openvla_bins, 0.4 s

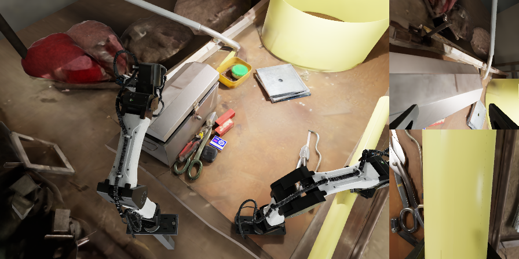R 568 200 817, 29 32 90, 79 46 -42, 54. L -156 -152 813, -14 -36 92, 38 -88 -28, 83. Camera 997, -3 -56 -83

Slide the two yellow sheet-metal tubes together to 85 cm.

141 146 131 131 133 142 36 128 128 128 128 128 128 229
